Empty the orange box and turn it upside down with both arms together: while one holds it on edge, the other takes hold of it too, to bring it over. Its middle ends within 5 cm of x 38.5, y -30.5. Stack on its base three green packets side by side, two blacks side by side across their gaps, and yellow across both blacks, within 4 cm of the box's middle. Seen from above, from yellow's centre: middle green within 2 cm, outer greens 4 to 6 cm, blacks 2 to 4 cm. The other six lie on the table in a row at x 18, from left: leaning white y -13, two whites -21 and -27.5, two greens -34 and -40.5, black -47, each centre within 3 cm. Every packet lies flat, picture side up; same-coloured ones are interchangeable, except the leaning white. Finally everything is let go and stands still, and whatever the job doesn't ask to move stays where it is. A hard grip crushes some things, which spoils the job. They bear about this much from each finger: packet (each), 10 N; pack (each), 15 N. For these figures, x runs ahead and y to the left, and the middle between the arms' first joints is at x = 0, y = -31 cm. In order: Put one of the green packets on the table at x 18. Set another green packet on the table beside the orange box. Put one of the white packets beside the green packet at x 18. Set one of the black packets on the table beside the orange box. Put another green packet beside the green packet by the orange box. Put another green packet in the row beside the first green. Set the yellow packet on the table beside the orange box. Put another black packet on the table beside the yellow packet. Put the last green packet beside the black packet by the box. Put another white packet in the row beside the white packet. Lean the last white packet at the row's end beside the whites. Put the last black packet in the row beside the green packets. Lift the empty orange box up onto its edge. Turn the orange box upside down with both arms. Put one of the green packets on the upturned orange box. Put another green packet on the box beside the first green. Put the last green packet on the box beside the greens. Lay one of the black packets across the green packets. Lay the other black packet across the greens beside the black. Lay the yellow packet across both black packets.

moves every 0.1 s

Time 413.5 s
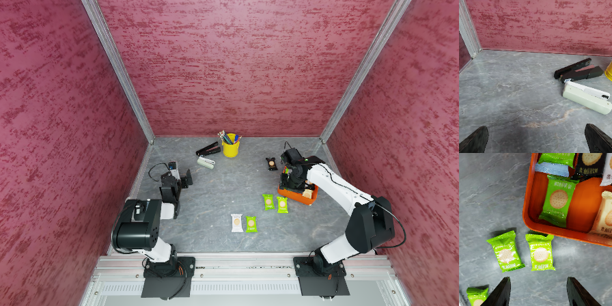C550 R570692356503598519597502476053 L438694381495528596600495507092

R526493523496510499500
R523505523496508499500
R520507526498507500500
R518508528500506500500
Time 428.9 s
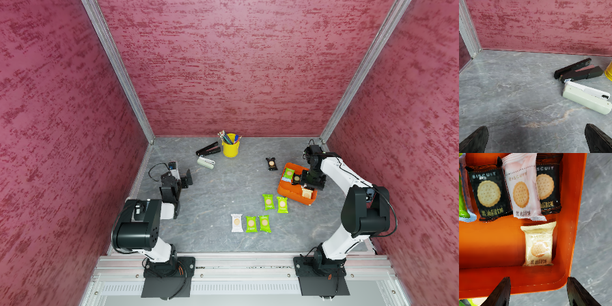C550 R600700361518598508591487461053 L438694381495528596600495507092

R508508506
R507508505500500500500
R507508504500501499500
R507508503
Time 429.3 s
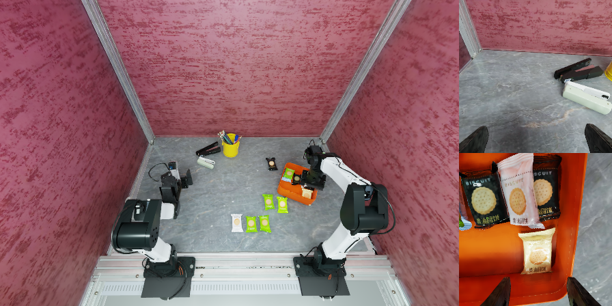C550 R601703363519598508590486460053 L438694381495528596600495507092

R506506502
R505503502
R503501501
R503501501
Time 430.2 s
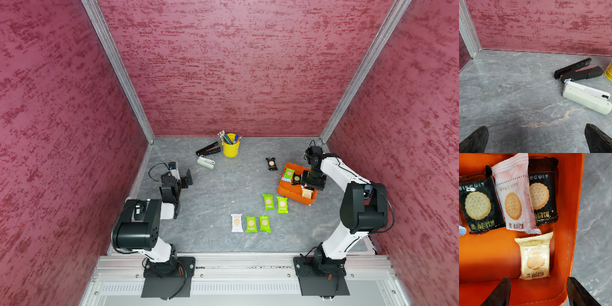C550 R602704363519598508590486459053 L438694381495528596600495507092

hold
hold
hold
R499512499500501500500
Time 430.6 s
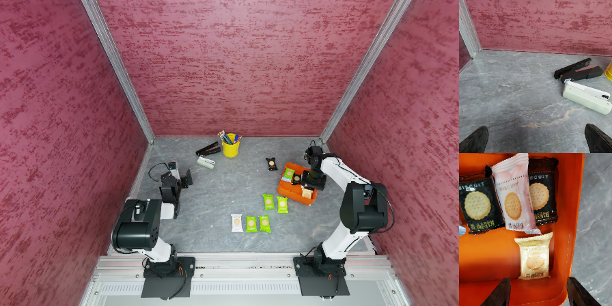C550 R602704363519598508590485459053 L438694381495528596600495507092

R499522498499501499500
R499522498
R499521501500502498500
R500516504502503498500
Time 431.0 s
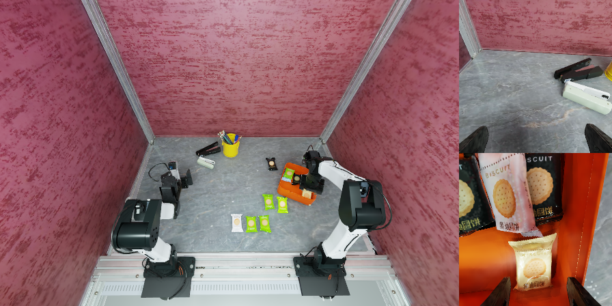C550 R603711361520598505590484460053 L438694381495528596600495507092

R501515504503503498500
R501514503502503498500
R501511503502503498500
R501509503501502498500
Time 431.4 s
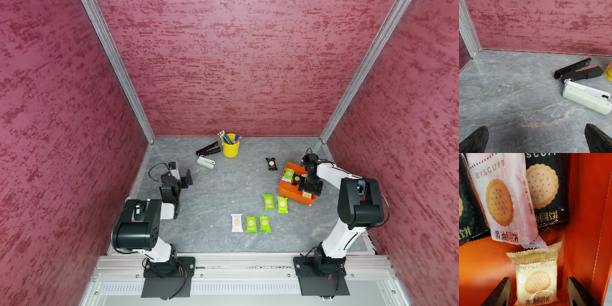C550 R603716362521598506589484458053 L438694381495528596600495507092

R502509502501502498500
R502509501
R502509500
R502507500
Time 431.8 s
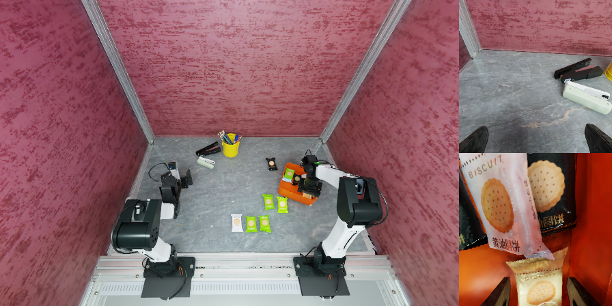C550 R603719362521598506589483458053 L438694381495528596600495507092

R501504500
R501502500
hold
hold
R497502500502501503500
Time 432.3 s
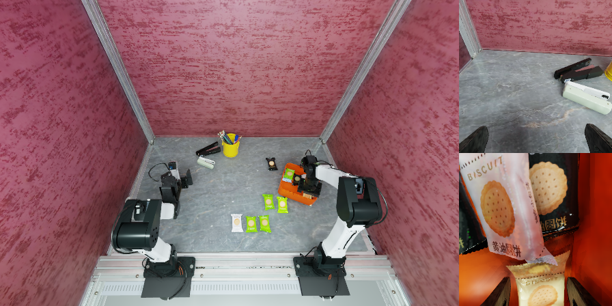C550 R603719362521597507589484458053 L438694381495528596600495507092

R495503501504500507500
R493503502504500508500
R491502503505499511500
R489503503505498513500
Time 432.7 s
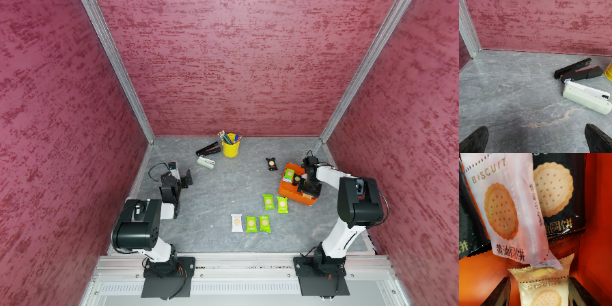C550 R603720363516598510589490456053 L438694381495528596600495507092

R489503503505497512500
R490502501503497509500
R492501499502497506500
R493501498501498505500
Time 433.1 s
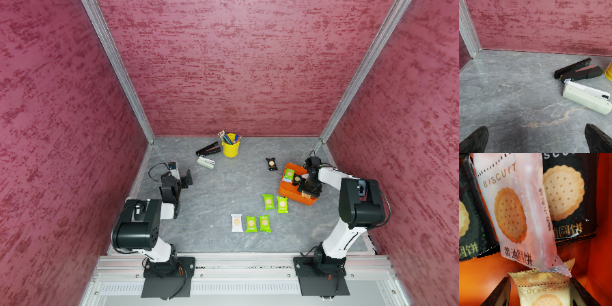C550 R602721364511598514590496456053 L438694381495528596600495507092

R494501498500498504500
R494500498500498504500
R494500498500498504500
R494500497500498503487
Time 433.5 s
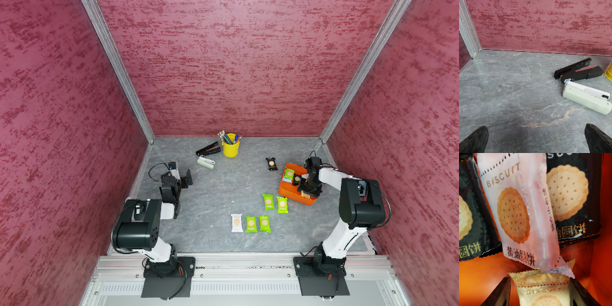C550 R601721364508599515590499457050 L438694381495528596600495507092

R495500497499498502487
R497500496499499501492
R500499496
R500499496
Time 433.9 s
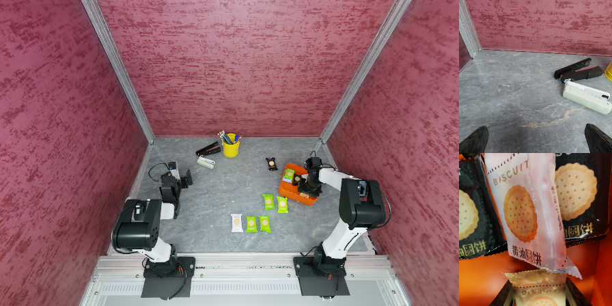C550 R600721364507599515591500458042 L438694381495528596600495507092

R499499496
R500499497
hold
hold
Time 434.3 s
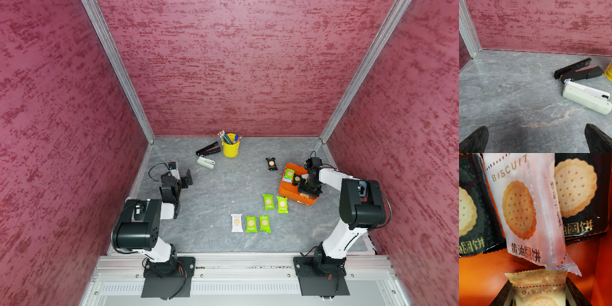C550 R600721364507599515591500458042 L438694381495528596600495507092

hold
hold
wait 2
R500491502
R500483503
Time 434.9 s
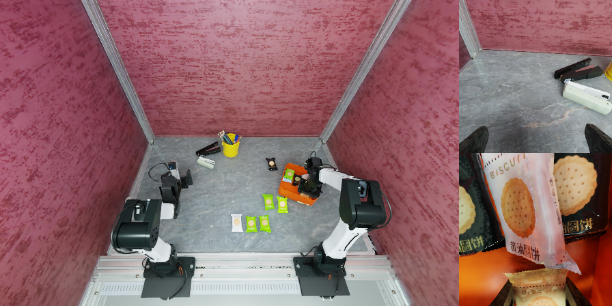C550 R600721363507599513591499458042 L438694381495528596600495507092

R501469504
R502455510
R502442514504500500500
R501436514505500500500
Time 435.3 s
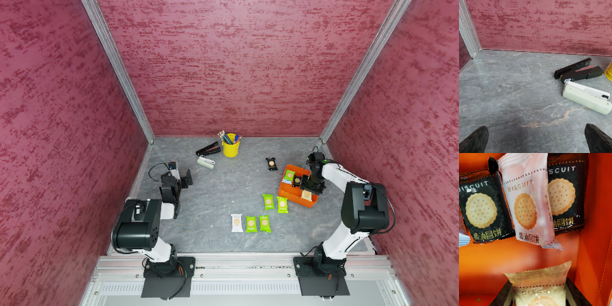C550 R600710363507599512591499458042 L438694381495528596600495507092

R501435509503500500500
R502436505
R502456502
R502474501
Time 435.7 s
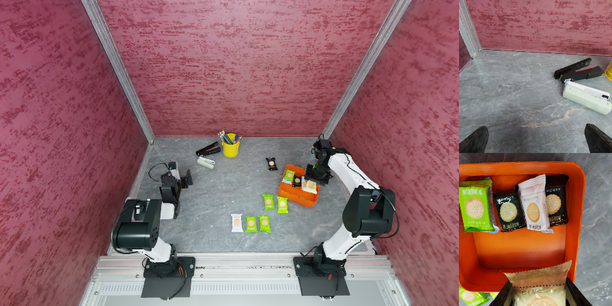C550 R600694365507599513591499458042 L438694381495528596600495507092

R502489500
R502492504
R502492509504499500500
R503491512506499500500
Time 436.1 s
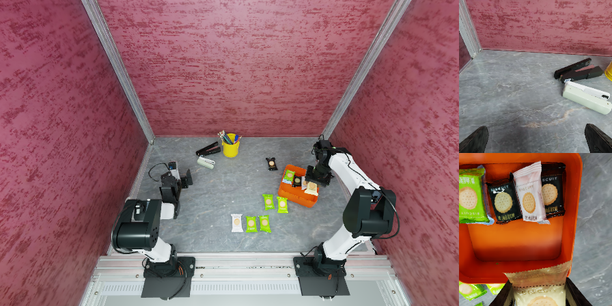C550 R600693362507599509591498458042 L438694381495528596600495507092

R502491512506500500500
R502493511505500500500
R500495508504500500500
R500497505
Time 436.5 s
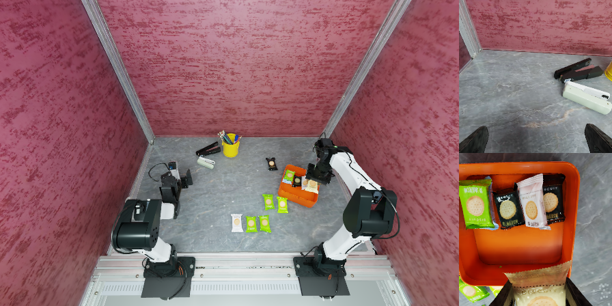C550 R601692364507599513591499458042 L438694381495528596600495507092

R500499503
hold
hold
hold
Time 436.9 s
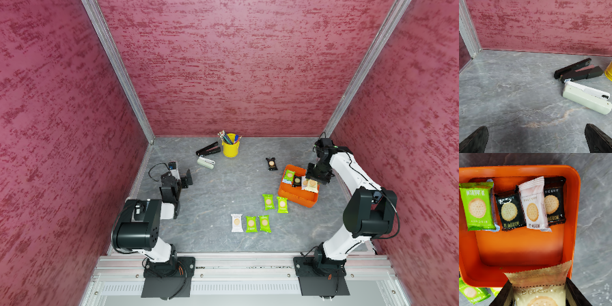C550 R601692365507599514591500458042 L438694381495528596600495507092

hold
R500499485500497500500
R501499470500494500500
R501501457499493500500
R501509451497491500500
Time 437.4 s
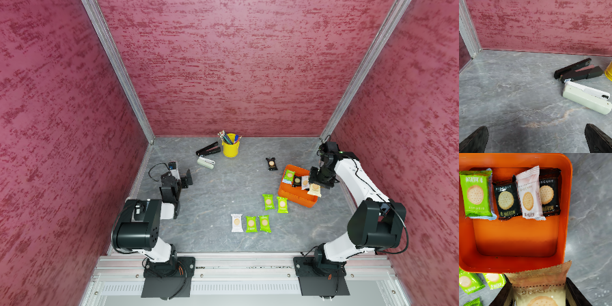C550 R601689357506598518592501462042 L438694381495528596600495507092

R500515452496490500500
R499519454496490500500
R499528461496489500500
R499537468497488500500
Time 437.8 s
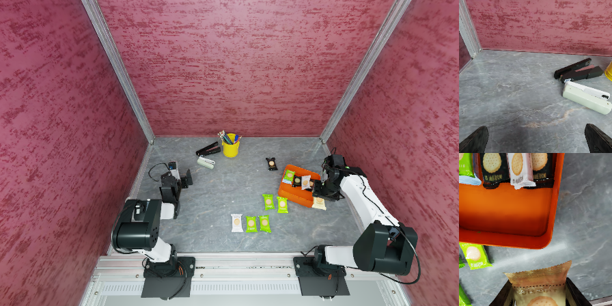C550 R602693343505598517595500470042 L438694381495528596600495507092

R499542474497488500500
R499546482498489500500
R499543490500490500500
R499540495500492500500
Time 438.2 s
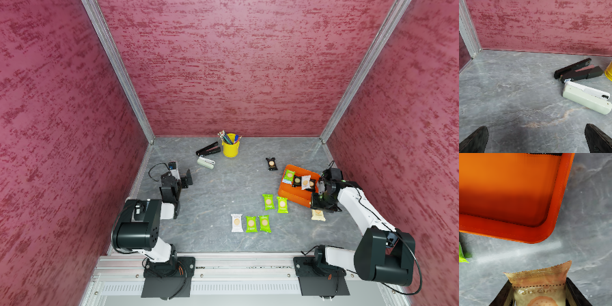C550 R602705336504599515598500480042 L438694381495528596600495507092

R499535498500495501500
R499530501500497501500
R499528500
R498527497
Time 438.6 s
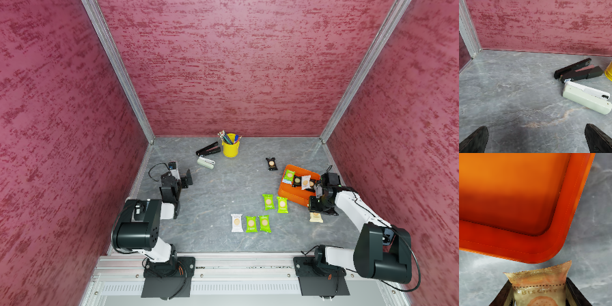C550 R602712338503598518598500482042 L438694381495528596600495507092

R498522495
R498520494497499501500
R498519493497499501500
R498521492496499501500
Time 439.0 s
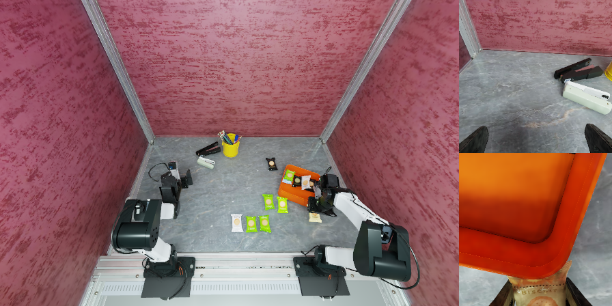C550 R602714339503598520599500483042 L438694381495528596600495507092

R497521491495500501500
R497521491495500501500
R497521490495500501500
R498519490495500501500
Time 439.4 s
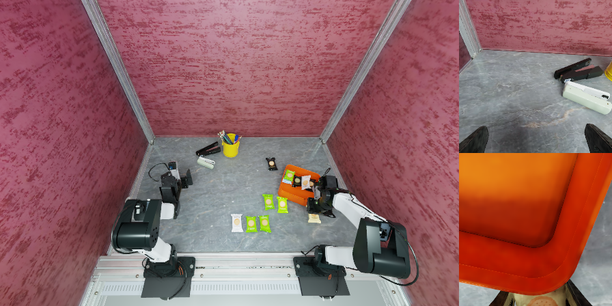C550 R602717339503598520599500483042 L438694381495528596600495507092

R498516490495500501500
R497514490495500501507
R497513489495500501507
R497513488494500501505
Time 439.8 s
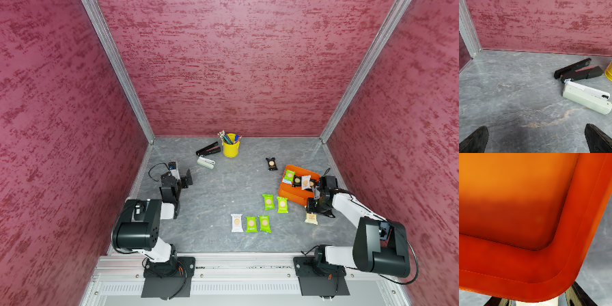C550 R602717339504598520599500483048 L438694381495528596600495507092

R497514488494500501500
R497512489495500501500
R498507493497500501500
R500502498
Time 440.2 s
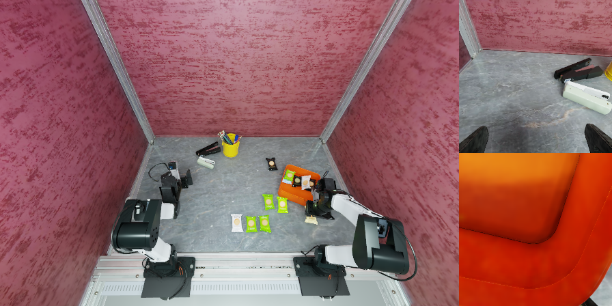C550 R602721336503599516599500483048 L438694381495528596600495507092

hold
hold
hold
hold
R500487501
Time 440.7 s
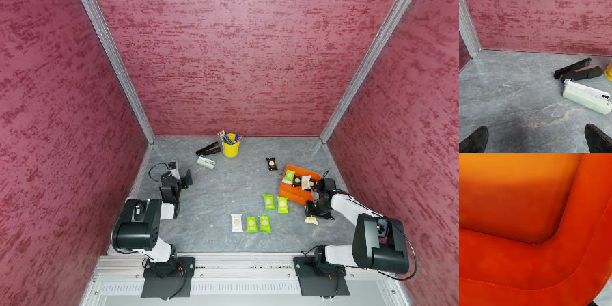C550 R601721336502599515599500483048 L438694381495528596600495507092

R500475501
R499454502
R499437503503501499500
R498430503503503499500
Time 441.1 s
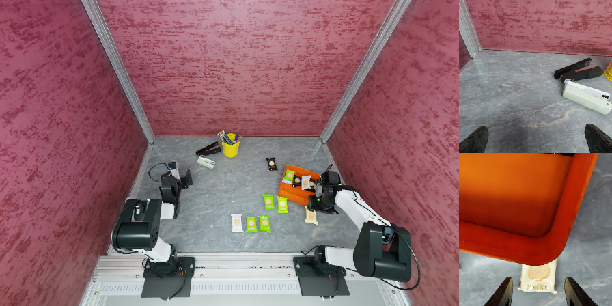C550 R602708339503598519599500483048 L438694381495528596600495507092

R498433499500504500500
R495453508497504500492
R494470517497505500492
R494486519496504500495
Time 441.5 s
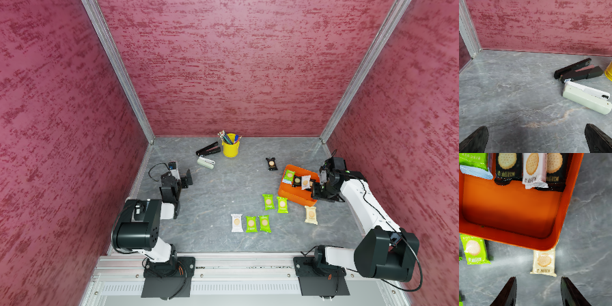C550 R600693345502598521598502481041 L438694381495528596600495507092

R495494525497505499493
R496494533499505498493
R496494541501505498500
R497494545503505498500
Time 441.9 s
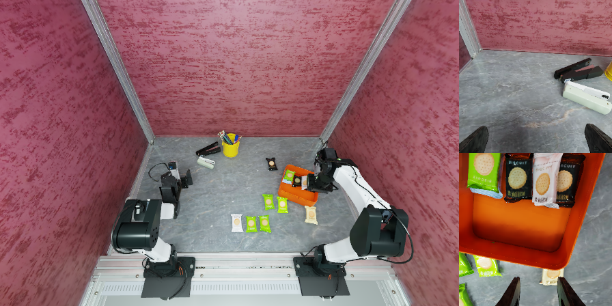C550 R597693356502598517598502479035 L438694381495528596600495507092

R497494544504505498500
R497499545504505497500
R497504545504505497500
R498508541504505497500
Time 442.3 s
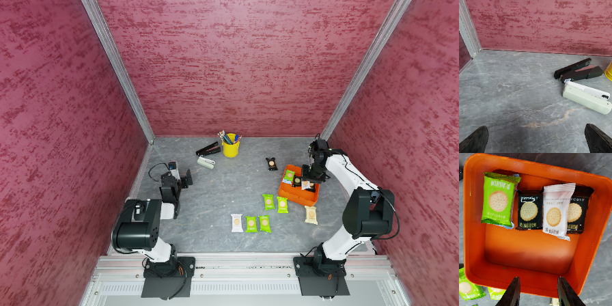C550 R595695369503598518597501476035 L438694381495528596600495507092

R500504530504504498500
R501505523505504498500
R501506520505504497500
R501509519504503497500
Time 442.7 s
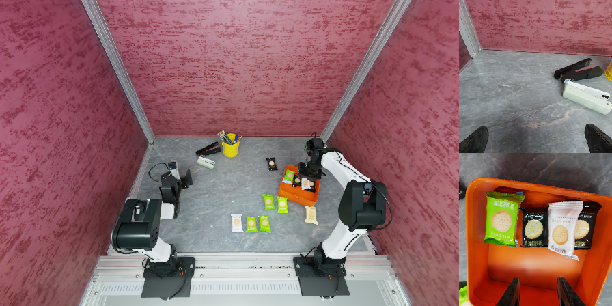C550 R595699374504598520597501474035 L438694381495528596600495507092

R501510516503503497500
R502508514503503498500
R502506512503502498500
R502506510503502498500
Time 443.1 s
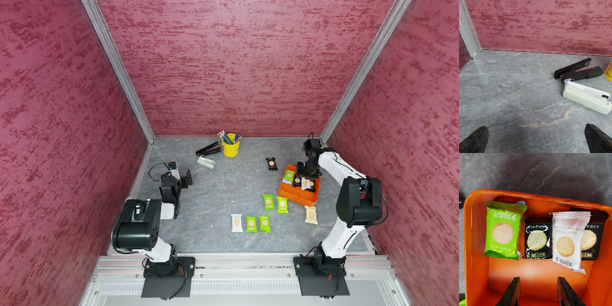C550 R594701377504598521596502473035 L438694381495528596600495507092

R501507509502502498500
R501508508501502498500
R501509506501502498500
R502507504500502498500
